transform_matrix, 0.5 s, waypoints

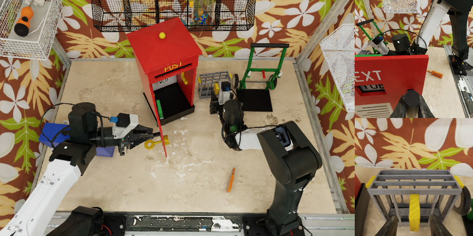R 497 -139 99, 96 16 -21, 16 -99 0, 41. L 246 104 256, 17 -96 -21, -99 -17 0, 16. Camera -5 10 855, 45 2 -89, 1 -100 -2
right matrix: 0.211 0.164 0.964 0.497 0.031 -0.986 0.161 -0.139 0.977 -0.004 -0.213 0.099; gripper: 0.041
left matrix: 0.037 -0.985 0.168 0.246 -0.202 -0.172 -0.964 0.104 0.979 0.002 -0.206 0.256; gripper: 0.016

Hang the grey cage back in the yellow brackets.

right matrix: 0.222 0.163 0.961 0.511 0.042 -0.987 0.157 -0.138 0.974 0.006 -0.225 0.090; gripper: 0.040
left matrix: 0.036 -0.985 0.168 0.246 -0.202 -0.171 -0.964 0.104 0.979 0.001 -0.205 0.256; gripper: 0.001
